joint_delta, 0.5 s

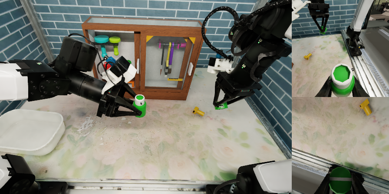R joints 9 74 77 -88 -9 -8, 199 -243 218, 5 18 -98, 30 -94 -16, 34. L joints -39 68 45 -11 55 29, 149 1 238, -16 -93 -33, -99 17 1, 34. Camera -118 -12 522, 74 -2 -68, 1 -100 3

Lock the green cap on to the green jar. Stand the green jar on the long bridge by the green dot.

R538501533480345287466 L500500500500500500466
